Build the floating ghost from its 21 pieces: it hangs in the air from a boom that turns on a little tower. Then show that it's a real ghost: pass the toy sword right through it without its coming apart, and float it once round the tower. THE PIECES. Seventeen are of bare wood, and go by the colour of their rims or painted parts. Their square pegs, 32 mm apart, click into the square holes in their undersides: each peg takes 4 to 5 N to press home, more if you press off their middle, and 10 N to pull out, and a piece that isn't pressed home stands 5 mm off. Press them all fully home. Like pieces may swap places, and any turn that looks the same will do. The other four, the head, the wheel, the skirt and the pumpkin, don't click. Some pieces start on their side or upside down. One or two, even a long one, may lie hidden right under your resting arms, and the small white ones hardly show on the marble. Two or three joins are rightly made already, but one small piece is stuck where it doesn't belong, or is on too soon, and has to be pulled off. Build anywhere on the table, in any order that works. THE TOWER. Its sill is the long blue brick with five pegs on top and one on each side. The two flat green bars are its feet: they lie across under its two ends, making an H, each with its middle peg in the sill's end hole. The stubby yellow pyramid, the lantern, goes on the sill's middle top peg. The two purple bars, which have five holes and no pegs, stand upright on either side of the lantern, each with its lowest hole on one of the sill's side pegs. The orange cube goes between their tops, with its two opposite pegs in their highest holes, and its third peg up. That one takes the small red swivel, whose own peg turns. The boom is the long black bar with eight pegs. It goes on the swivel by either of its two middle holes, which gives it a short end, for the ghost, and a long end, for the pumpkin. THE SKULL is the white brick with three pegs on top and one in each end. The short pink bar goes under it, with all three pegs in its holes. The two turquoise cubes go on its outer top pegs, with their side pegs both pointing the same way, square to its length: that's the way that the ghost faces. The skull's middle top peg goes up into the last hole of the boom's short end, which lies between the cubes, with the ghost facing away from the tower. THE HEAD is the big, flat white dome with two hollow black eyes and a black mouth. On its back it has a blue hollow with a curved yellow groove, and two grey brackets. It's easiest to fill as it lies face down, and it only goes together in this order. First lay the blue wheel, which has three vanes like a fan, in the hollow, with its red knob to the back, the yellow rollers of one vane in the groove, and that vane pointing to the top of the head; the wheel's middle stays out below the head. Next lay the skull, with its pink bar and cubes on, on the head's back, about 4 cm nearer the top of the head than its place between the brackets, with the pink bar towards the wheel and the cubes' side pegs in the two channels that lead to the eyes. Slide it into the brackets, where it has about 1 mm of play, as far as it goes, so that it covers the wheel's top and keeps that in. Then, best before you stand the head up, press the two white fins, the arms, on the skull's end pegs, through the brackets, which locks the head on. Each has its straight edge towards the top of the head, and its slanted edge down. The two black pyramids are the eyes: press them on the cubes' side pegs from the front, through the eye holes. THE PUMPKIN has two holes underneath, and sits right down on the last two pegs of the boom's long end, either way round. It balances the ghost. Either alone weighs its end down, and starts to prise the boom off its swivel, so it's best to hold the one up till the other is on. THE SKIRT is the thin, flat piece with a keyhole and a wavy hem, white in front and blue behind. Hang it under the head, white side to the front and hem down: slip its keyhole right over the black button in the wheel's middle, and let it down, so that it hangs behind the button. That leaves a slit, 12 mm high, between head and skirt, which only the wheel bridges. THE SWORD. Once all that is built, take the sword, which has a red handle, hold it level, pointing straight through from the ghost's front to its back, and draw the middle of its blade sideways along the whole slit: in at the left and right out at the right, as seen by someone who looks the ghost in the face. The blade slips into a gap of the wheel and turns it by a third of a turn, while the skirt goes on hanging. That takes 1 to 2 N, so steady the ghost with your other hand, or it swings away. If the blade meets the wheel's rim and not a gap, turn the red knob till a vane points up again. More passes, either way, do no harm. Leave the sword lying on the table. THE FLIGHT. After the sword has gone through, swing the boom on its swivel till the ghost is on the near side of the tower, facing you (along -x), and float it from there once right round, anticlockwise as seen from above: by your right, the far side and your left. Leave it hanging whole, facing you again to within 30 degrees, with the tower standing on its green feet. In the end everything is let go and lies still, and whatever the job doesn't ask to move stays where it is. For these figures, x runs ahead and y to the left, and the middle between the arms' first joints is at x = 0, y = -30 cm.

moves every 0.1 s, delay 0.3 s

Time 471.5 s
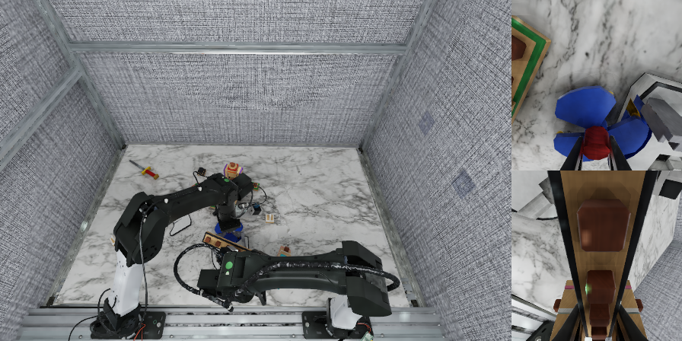C550 R508685315529576558537435567031 L478710355501600500532499405024

R482492507529511520490
R482491508529510520490
R483491508528508521490
R484492508528506521490
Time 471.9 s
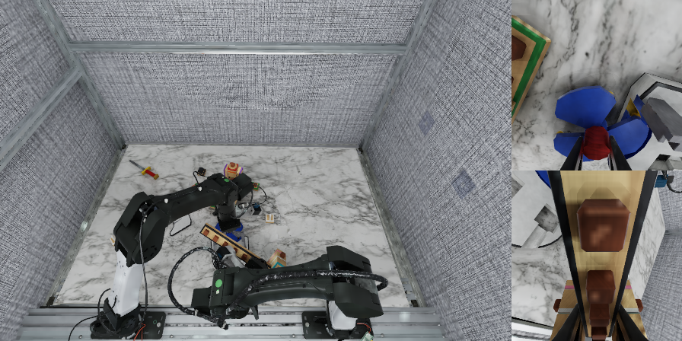C550 R503685314526567569556431547031 L478710355501600500532499405024

R482493508527504522490
R481495508526503523490
R478496508525502524490
R476497507523501525490
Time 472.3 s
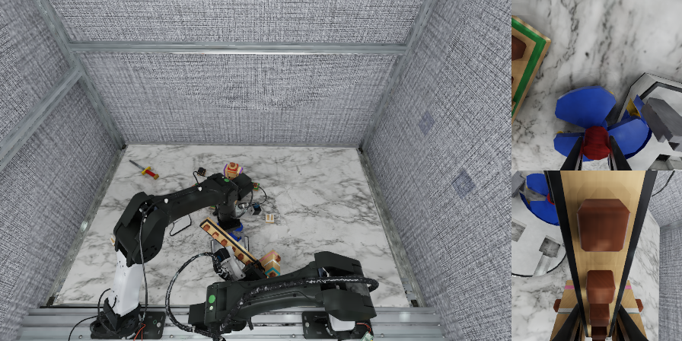C550 R500685313520557580572437527031 L478710355501600500532499405024

R475497507522499526490
R474497507521498527490
R473497507521497528490
R471498507520497529490
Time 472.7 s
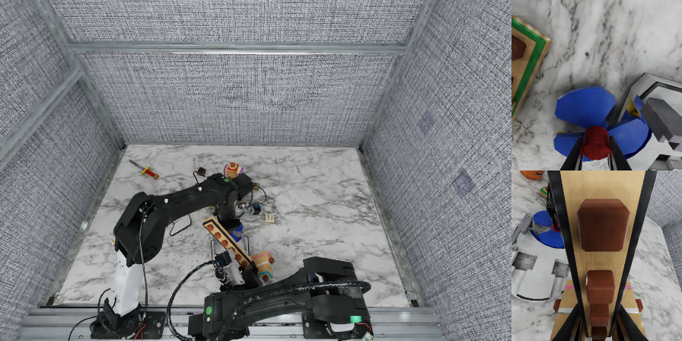C550 R495686314512547587586451514031 L478710355501600500532499405024

R471499507519496528490
R472499508517496527490
R475497507516496522490
R479495506514497518490
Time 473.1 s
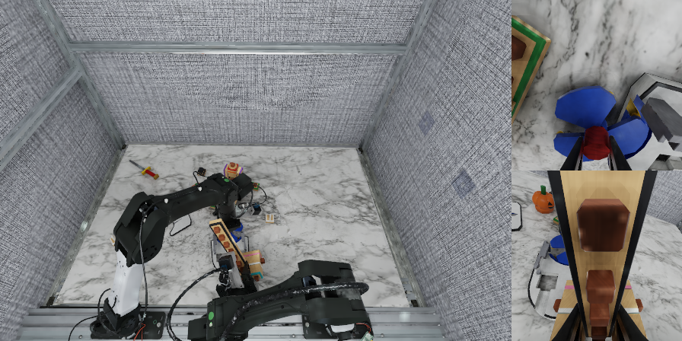C550 R490687315502538592596473509031 L478710355501600500532499405024

R482493506513498514490
R485493506512498512490
R488494506512499510490
R490495505511500508490
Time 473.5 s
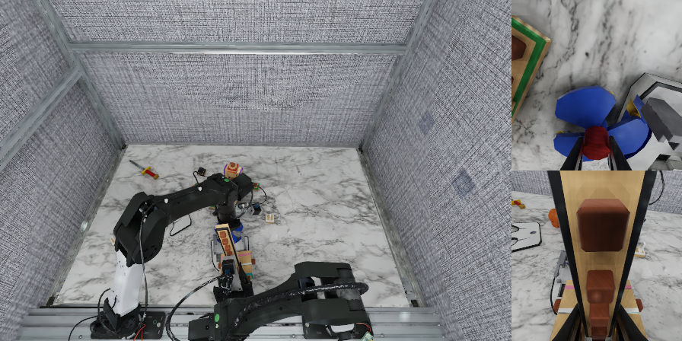C550 R485691316493532594599491511030 L478710355501600500532499405024

R492493505511500506490
R494493505511501504490
R497493505510501502490
R497492505510501502490
